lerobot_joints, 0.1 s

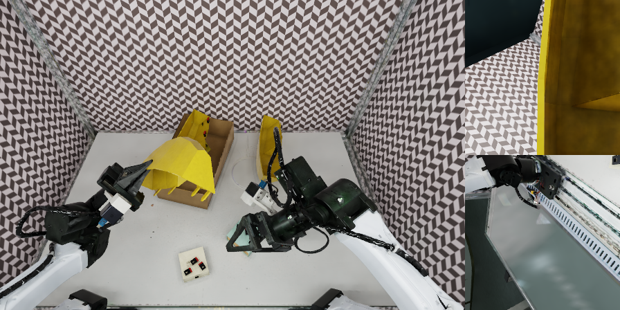R joints 34 64 76 -78 -48 24, 100 -83 307, -20 77 -61, 26 -56 -79, 94. L joints -19 57 28 71 38 31, 232 121 419, 37 -77 52, -27 -62 -73, 3. Camera -117 -60 870, 64 1 -77, 0 -100 0
{"right_j1.pos": 34.0, "right_j2.pos": 63.7, "right_j3.pos": 76.4, "right_j4.pos": -78.4, "right_j5.pos": -48.1, "right_j6.pos": 23.8, "right_grip.pos": 99, "left_j1.pos": -18.6, "left_j2.pos": 57.4, "left_j3.pos": 28.4, "left_j4.pos": 70.8, "left_j5.pos": 38.3, "left_j6.pos": 31.5, "left_grip.pos": 3}

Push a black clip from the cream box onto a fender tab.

{"right_j1.pos": 41.5, "right_j2.pos": 66.4, "right_j3.pos": 73.1, "right_j4.pos": -73.0, "right_j5.pos": -36.4, "right_j6.pos": 26.6, "right_grip.pos": 100, "left_j1.pos": -19.0, "left_j2.pos": 59.0, "left_j3.pos": 29.0, "left_j4.pos": 73.9, "left_j5.pos": 30.5, "left_j6.pos": 22.6, "left_grip.pos": 0}
